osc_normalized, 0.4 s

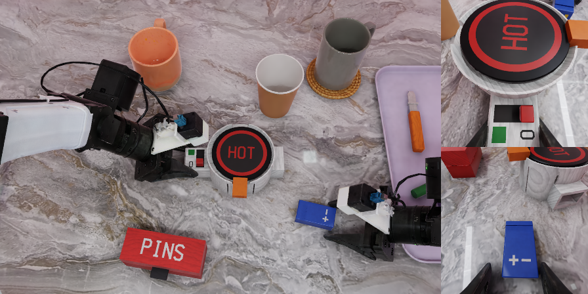R 212 -169 17, 21 83 -52, 97 -24 2, 54. L 317 74 24, 0 -74 -67, -100 0 1, 44. Camera -5 1 723, 45 2 -89, 1 -100 -2

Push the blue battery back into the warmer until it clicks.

[0.014, 0.051, -0.030, 0.000, 0.003, 0.004, -0.15, 0.000, 0.000, 0.000, 0.000, 0.000, 0.000, 1.00]
